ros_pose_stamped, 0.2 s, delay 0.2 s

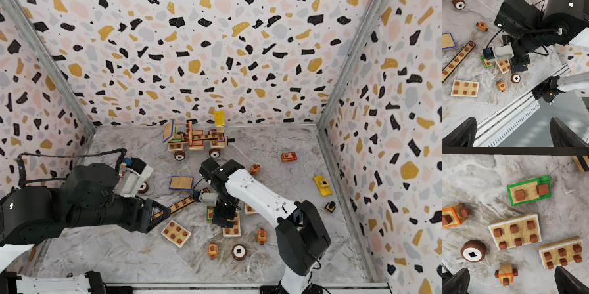R 238 -106 116, 0 0 -100, 97 -24 0, 93. L 136 65 367, 35 -61 -71, -45 -77 44, 77. Camera -118 -107 907, 63 2 -77, 0 -100 -3
right_pose: {position: {x: 0.2378, y: -0.1057, z: 0.1157}, orientation: {x: -0.788, y: -0.616, z: -0.002, w: 0.000}}
right_gripper: {position: 0.0929}
left_pose: {position: {x: 0.1364, y: 0.0645, z: 0.3675}, orientation: {x: 0.910, y: -0.171, z: 0.244, w: 0.289}}
left_gripper: {position: 0.0769}

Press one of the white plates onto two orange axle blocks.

right_pose: {position: {x: 0.2452, y: -0.1017, z: 0.0899}, orientation: {x: -0.701, y: -0.714, z: -0.007, w: 0.007}}
right_gripper: {position: 0.0931}
left_pose: {position: {x: 0.1365, y: 0.0643, z: 0.3676}, orientation: {x: 0.910, y: -0.171, z: 0.244, w: 0.289}}
left_gripper: {position: 0.0779}
